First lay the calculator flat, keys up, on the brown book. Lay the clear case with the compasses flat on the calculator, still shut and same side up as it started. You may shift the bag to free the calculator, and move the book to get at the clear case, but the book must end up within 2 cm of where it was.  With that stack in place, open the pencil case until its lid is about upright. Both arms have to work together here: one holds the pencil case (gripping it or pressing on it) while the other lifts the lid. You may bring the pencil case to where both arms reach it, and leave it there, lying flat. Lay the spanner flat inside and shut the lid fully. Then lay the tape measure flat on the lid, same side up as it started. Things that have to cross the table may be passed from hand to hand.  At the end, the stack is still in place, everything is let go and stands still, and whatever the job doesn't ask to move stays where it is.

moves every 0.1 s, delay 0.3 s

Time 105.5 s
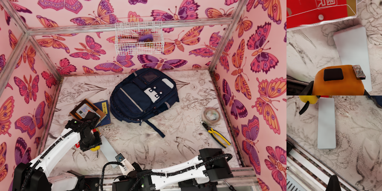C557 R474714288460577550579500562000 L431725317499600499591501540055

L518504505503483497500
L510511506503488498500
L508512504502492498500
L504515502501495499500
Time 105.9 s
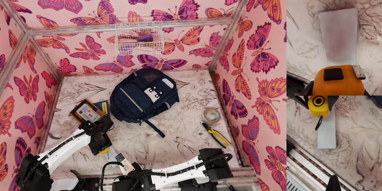C557 R474714288460577550579500562000 L442727314498600498582503557055

L503513502501497499500
L503512502
L502510501
L502509501
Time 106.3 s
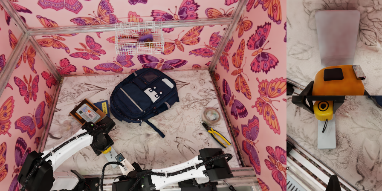C557 R474714288460577550579500562000 L443731316499600499577502564055

L502507501
L502507501
L502508501
L501508500
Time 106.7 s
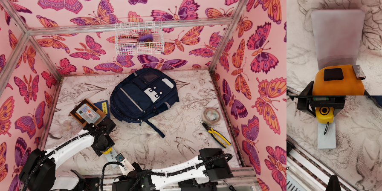C557 R474714288460577550579500562000 L443735316499600499577501564055

L501505500
hold
hold
hold
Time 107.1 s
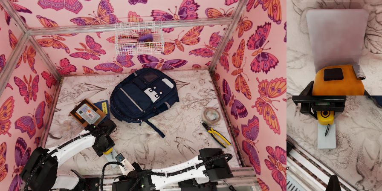C557 R474714288460577550579500562000 L444738316499600499576501564055

L501501500501500499517
L501501500501500499517
L500500499500500499511
hold
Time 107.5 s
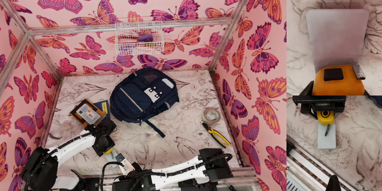C557 R474714288460577550579500562000 L444738316499600499576501565058

L500498499
L500498499
L499487499
L499476499
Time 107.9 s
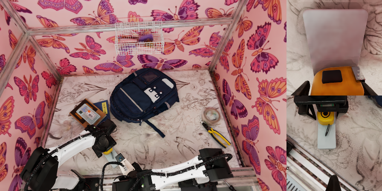C557 R474714288460577550579500562000 L444738316500600500576500564071

L499464499
L499458500
L492459494
L486463488
L480467482498501502500
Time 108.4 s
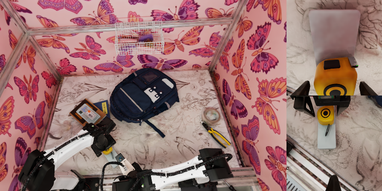C557 R474714288460577550579500562000 L444732317501600501576499565071

L476469480498501502500
L475471481
L476473482
L484481488
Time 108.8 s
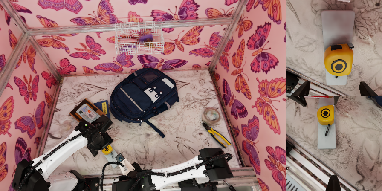C557 R474714288460577550579500562000 L442721314501600502576498564071

L490489493
L495494497
L497495500
L498495502
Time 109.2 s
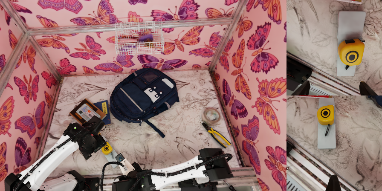C557 R474714288460577550579500562000 L437715309501600501576499565071

L498495502
L499496502
L499499501
hold
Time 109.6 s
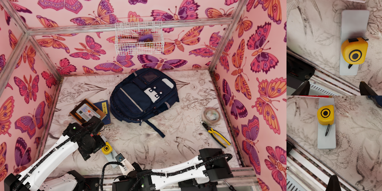C557 R474714288460577550579500562000 L436714308500600500577500564071

hold
hold
hold
R500500500500500500540
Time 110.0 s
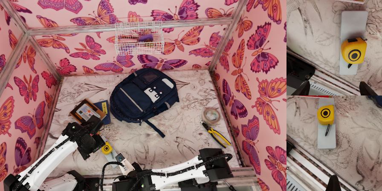C557 R474714288460577550579500562000 L436713308500600500577500564071

R500499500500500500540
R500500500500500500540
R500500500500500500540
R500500500500500500532
R500500500500500500513
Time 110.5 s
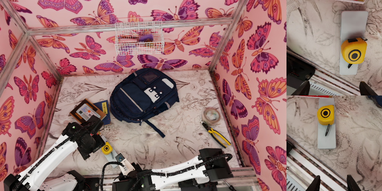C557 R474714288460577550579500562044 L436714308500600500577500564071

hold
hold
hold
hold
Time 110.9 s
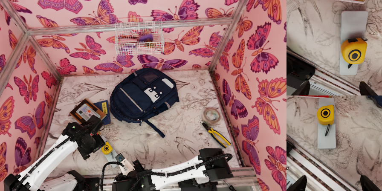C557 R474714288460577550579500562080 L436714308500600500577500564071

hold
hold
hold
hold
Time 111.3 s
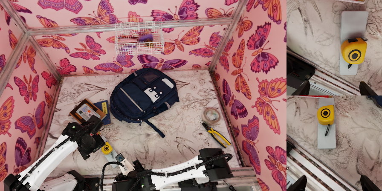C557 R474714288460577550579500562080 L435714308500600500577500564071

hold
hold
hold
hold
